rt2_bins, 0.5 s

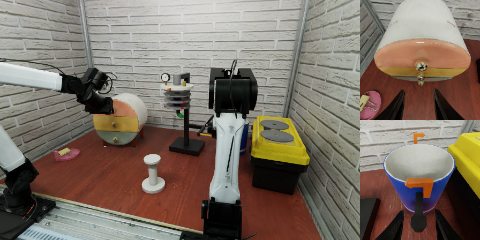R 473 -310 126, 88 -20 -42, -22 -98 0, 45. L 374 228 219, 80 15 -58, 18 -98 -1, 43. Camera -350 -300 462, 92 24 -32, 25 -97 0

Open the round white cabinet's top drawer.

0 128 128 128 128 128 128 131 150 126 125 128 125 119 134
